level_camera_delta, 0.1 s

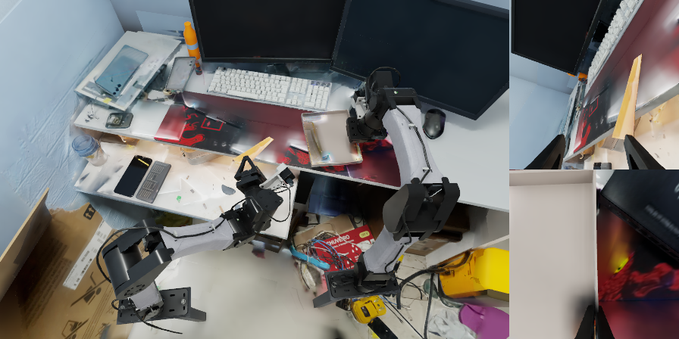R 294 726 512, -3 96 28, 100 1 8, 2. L -24 724 419, -12 9 99, 41 91 -4, 58. Camera 936, -2 87 49, 100 2 0

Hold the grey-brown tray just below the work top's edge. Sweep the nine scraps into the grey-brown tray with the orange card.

R501501501500500499498 L493509498509497497501
